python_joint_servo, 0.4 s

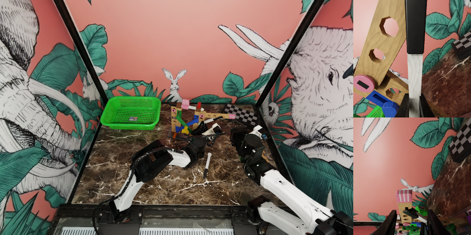R joints 23 54 30 18 21 80, 343 -227 275, 99 3 -10, -10 -22 -97, 42. L joints -56 126 71 58 -43 48, 410 -97 190, 97 -23 2, -15 -69 -71, 13. Camera -122 54 879, 64 0 -77, 1 -100 1
right.servo_j([0.406, 0.944, 0.522, 0.321, 0.358, 1.388])
right.gripper.move(0.042)
left.servo_j([-0.969, 2.194, 1.244, 1.016, -0.744, 0.845])
left.gripper.move(0.013)

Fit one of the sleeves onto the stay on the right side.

right.servo_j([0.411, 0.916, 0.510, 0.345, 0.346, 1.384])
left.servo_j([-0.978, 2.203, 1.254, 1.017, -0.750, 0.956])
left.gripper.move(0.000)
